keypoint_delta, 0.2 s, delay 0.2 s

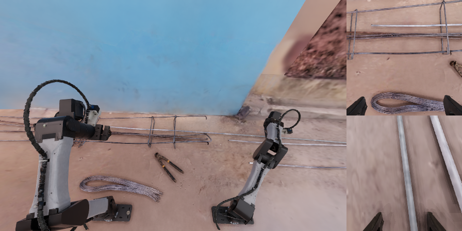R 742 807 515, 61 78 11, -18 27 -95, 56. L -333 528 336, 0 88 48, 100 2 -4, 93. Camera 828, 2 76 65, 100 -2 0

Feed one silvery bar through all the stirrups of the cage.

R502508501509498493523480478 L500500500
